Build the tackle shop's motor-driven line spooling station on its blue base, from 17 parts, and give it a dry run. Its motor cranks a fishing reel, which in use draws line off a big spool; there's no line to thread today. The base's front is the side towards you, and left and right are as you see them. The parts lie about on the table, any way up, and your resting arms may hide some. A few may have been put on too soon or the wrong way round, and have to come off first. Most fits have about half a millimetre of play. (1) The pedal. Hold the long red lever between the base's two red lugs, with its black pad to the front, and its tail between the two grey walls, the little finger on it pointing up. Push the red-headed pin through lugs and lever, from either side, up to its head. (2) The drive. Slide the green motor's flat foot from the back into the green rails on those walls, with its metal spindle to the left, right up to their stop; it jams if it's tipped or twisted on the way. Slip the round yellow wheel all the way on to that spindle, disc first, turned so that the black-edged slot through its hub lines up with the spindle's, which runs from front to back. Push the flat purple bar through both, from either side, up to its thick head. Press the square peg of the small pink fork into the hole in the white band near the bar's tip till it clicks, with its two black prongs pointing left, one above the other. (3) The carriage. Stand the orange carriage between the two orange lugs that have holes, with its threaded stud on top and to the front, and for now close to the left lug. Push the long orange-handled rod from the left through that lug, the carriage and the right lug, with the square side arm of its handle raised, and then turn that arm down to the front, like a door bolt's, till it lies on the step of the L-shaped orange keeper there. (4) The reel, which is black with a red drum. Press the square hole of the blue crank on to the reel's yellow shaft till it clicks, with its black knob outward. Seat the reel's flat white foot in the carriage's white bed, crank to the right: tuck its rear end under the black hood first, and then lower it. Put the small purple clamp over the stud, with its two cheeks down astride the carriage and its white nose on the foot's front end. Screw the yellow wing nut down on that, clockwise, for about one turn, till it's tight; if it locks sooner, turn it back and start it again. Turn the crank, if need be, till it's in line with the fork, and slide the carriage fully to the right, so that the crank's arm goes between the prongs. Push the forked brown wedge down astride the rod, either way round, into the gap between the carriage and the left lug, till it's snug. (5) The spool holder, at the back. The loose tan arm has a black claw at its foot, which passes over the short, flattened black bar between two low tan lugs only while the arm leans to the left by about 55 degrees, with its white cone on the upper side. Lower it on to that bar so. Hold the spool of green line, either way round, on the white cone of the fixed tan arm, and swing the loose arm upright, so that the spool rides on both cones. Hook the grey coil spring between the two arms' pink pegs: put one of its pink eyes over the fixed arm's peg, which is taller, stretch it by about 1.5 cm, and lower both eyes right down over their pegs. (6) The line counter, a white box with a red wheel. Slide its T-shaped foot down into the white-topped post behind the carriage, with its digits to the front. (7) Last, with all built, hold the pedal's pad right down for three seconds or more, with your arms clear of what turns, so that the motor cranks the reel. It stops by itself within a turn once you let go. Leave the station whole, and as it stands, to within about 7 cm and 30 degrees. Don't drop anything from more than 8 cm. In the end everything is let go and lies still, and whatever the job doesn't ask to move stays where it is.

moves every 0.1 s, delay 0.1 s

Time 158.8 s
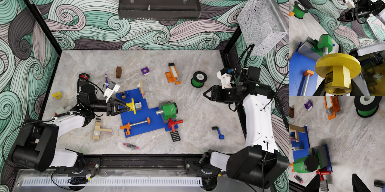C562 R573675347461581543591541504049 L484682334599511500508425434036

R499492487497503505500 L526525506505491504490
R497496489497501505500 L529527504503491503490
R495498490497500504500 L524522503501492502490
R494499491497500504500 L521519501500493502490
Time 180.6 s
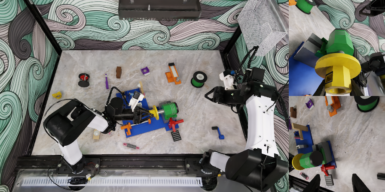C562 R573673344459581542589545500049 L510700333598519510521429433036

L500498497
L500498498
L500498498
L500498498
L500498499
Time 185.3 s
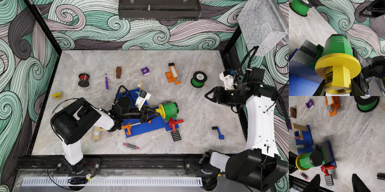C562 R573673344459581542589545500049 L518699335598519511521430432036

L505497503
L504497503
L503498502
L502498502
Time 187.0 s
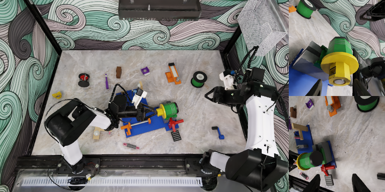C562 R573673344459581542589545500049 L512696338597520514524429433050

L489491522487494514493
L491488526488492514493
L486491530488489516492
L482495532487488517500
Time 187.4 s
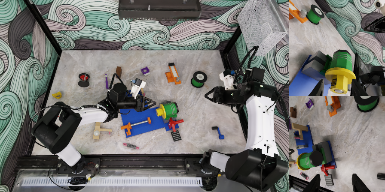C562 R573673344459581542589545500049 L511688346594528518533427440043

L478502536487486519500
L475508538486486520500
L477514527488488517500
L475523526486489518500
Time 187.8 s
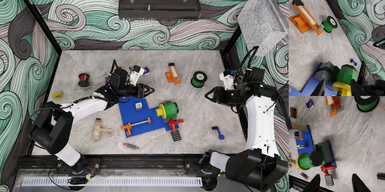C562 R573673344459581542589545500049 L508681360587540528549428450041

L473533527484488520500
L475531525486490518500
L470527526486489519500
L466527525485489520500
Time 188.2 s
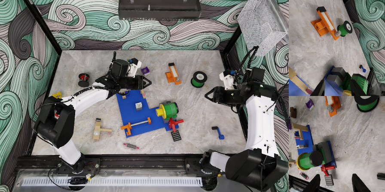C562 R573673344459581542589545500049 L504684370578553533563432462041

L470524519487491517500
L465526517486490518500
L460528514483490520500
L466525511485492517500
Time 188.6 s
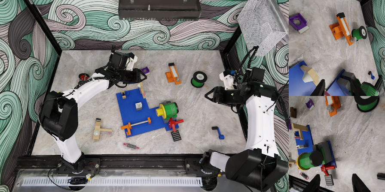C562 R573673344459581542589545500049 L497686379567565536574438474041

L459524509484491519500
L453526505482491520500
L461523501484493517500
L455523498482493518500
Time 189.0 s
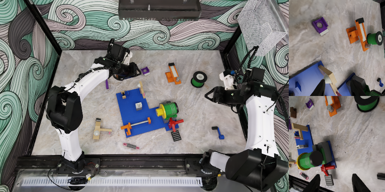C562 R573673344459581542589545500049 L489688387554576536584447487041

L450524494480492520500
L459521493482494517500
L453521489481494519500
L448521484479494520500
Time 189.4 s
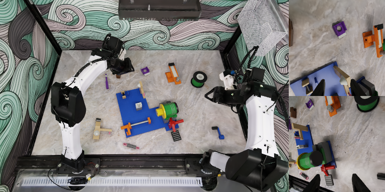C562 R573673344459581542589545500049 L479690391541585532590457498041

L456518484481495517500
L450518483480494518500
L446519480479494519500
L454518480481496516500
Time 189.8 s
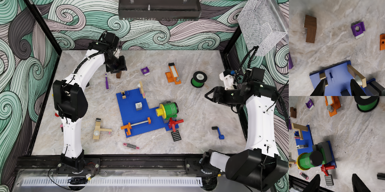C562 R573673344459581542589545500049 L469691393528593526595470507041

L452524481482495516500
L451528482482495516500
L458527485484496514500
L461532483484497513500
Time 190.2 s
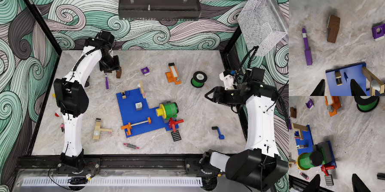C562 R573673344459581542589545500049 L458694394516597519597481514041

L465533479484498511500
L469533477484498510500
L472533475484498509500
L475533474484498508500
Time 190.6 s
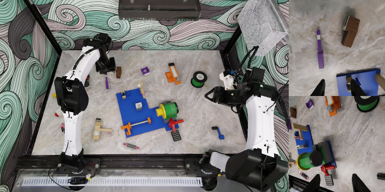C562 R573673344459581542589545500049 L451700395508598515598489518041

L479530474485499507500
L481526476486499506500
L482524477487499505500
L483523477487499505500
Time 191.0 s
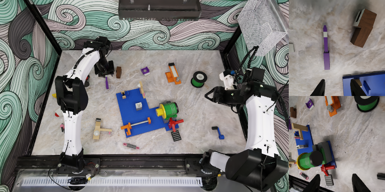C562 R573673344459581542589545500049 L448705393505599511598493519041

L482523476486499505500
L483522476486499505500
L483521476486499505500
L485519476487499505500
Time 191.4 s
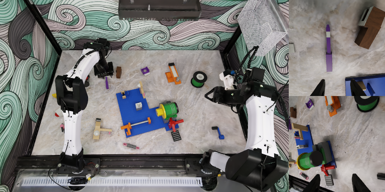C562 R573673344459581542589545500049 L446707392504600509598494520041

L486517476488499504500
L487515476488500504500
L487513477488500504500
L488510479489500504500
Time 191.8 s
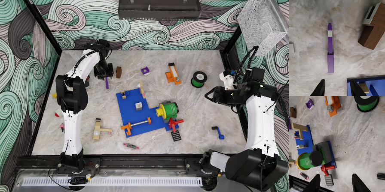C562 R573673344459581542589545500049 L446709392503600507598495520041

L488510479489499504500
L489510480490499503500
L491509482491499503500
L495506486493500502500
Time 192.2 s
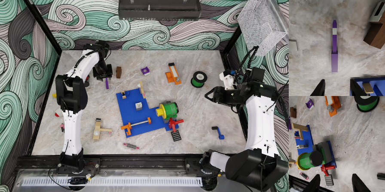C562 R573673344459581542589545500049 L443711389501600502598499521041

L498503492496500501500
L500500496
L501499499
hold
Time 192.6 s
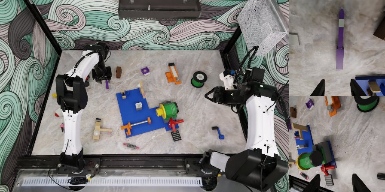C562 R573673344459581542589545500049 L442712387500600498598501521041

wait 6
L503502502502501500500
L504505504503501500500
L505507504504502500500
L506505505505502500500
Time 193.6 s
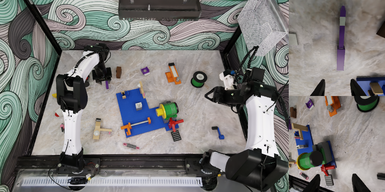C562 R573673344459581542589545500049 L442714386500600497598501521041

L505507506505501500500
L505507508506501500500
L504506508506501500500
L503506508505501500500
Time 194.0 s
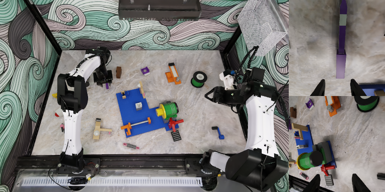C562 R573673344459581542589545500049 L443719385499600497598501520041

L503502508505501500500
L503502507504501499500
L503503505503501500500
L502504503
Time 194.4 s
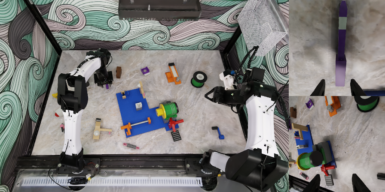C562 R573673344459581542589545500049 L443722386499600499598501520041

L502504503
L502505503
L502502503
L502501504
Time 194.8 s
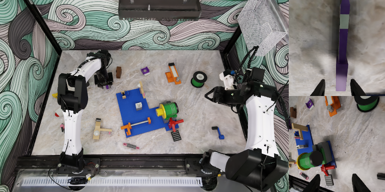C562 R573673344459581542589545500049 L442723386499600499598501520041

L502500503
L502498504
L502498504
L502497504
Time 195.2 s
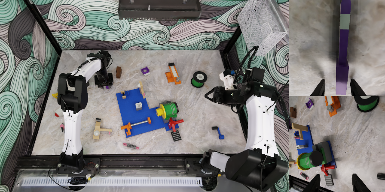C562 R573673344459581542589545500049 L442724386499600499598501520041

L502497503
L502497503
L502497502
L502497502
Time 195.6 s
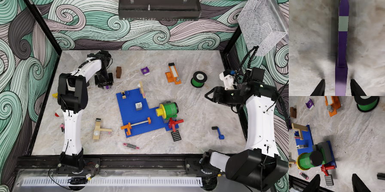C562 R573673344459581542589545500049 L443725386499600500598501520041

L501497501
L500497501
L500497501
L500497501
L500497501
L500497500
L500497500
L500497501
L500497500
L500497500
L500497500
L500498500
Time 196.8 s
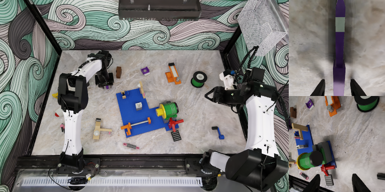C562 R573673344459581542589545500049 L443724386499600501598501519041

hold
hold
L500500500499499500460
L500501500498499500460
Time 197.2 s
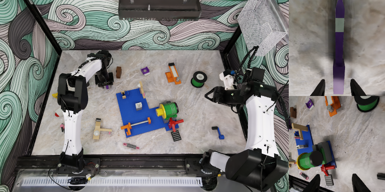C562 R573673344459581542589545500049 L443724387499600501598501519029

L500500500499499500483
L500501500499500500487
L500502501499500500487
L500502501499500500487
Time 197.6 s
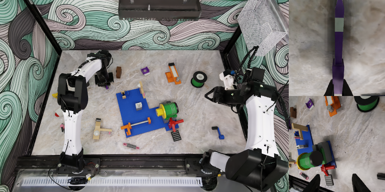C562 R573673344459581542589545500049 L443723386499600500598501519013

L500502502
L500504500
L500506498
L500507498
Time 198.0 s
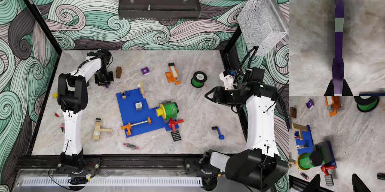C562 R573673344459581542589545500049 L443722387499600501598501519013

L500507498
L500506498
L500504499
hold
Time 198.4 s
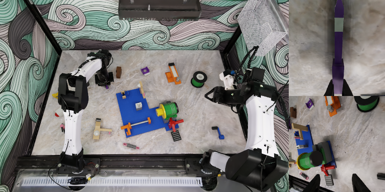C562 R573673344459581542589545500049 L443724387499600500598501519013

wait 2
L499492496498500500490
L498483492496500501490
L495475487495496503490
L492470483494492505490
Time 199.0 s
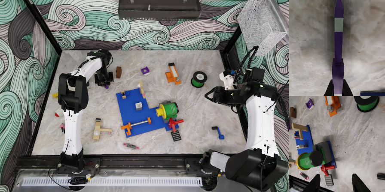C562 R573673344459581542589545500049 L443721386498600498598502520013

L489476479493489508490
L487479479494487509490
L487482480495487509490
L487482480496487510490
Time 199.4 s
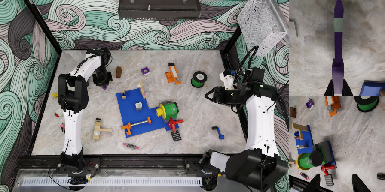C562 R573673344459581542589545500049 L440718380493599489595510529013

L487479475496485512490
L486476470495482515490
L499473464496481516490
L511469461498482516490
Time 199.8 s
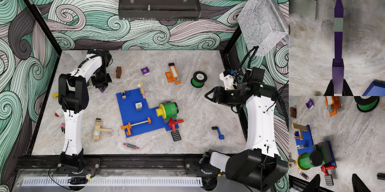C562 R573673344459581542589545500049 L438716375485597482590521539013

L514471466500485513490
L521472469503489510490
L523475471504491508490
L525476471505493507490
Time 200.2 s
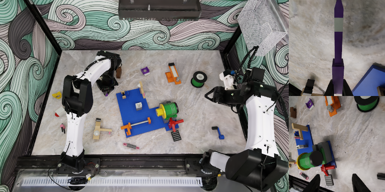C562 R573673344459581542589545500049 L448712366476595480582531549013

L527476471505494506490
L529477469505495506490
L528478469505496505490
L526479467505495505490
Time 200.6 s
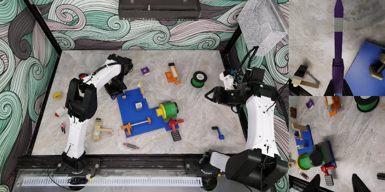C562 R573673344459581542589545500049 L458709359474595484580531551014

L524479465506495505490
L523479464506495505490
L521478463506495504490
L519479462506495504490
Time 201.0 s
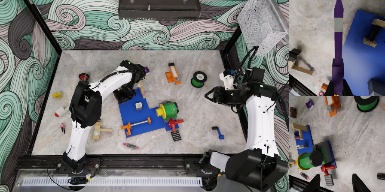C562 R573673344459581542589545500049 L470706350471595488580531552014

L516480461506494504490
L515480460506495503490
L515481460506496502490
L514481459506496502490
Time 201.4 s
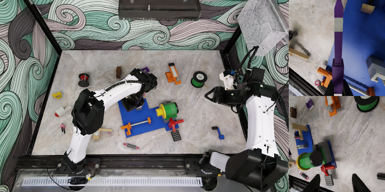C562 R573673344459581542589545500049 L480703339470595494579529554014

L517483461505497500490
L519484462504499499490
L519485463503500498490
L511486473
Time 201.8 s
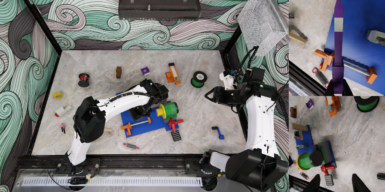C562 R573673344459581542589545500049 L489701328470596500581525553014

L515486476501500495490
L521485477500502493490
L529484475500504491490
L524485480500503492490
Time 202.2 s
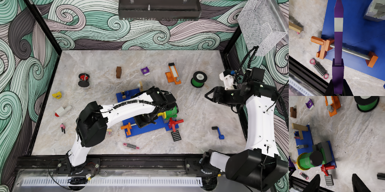C562 R573673344459581542589545500049 L495701320473596501584523550014

L527489480499504492490
L529492481498504492490
L536494481497506490490
L526498485497504493490
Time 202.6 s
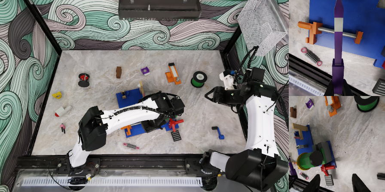C562 R573673344459581542589545500049 L507697314484599504589513543014

L527500481497505494490
L530499480497506493490
L531497482497506493490
L529497481497507493490
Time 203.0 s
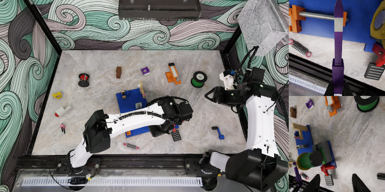C562 R573673344459581542589545500049 L515697309490599503592508538014

L525498481497506494490
L518498485497505495490
L516498487498505495490
L515498490498505496490
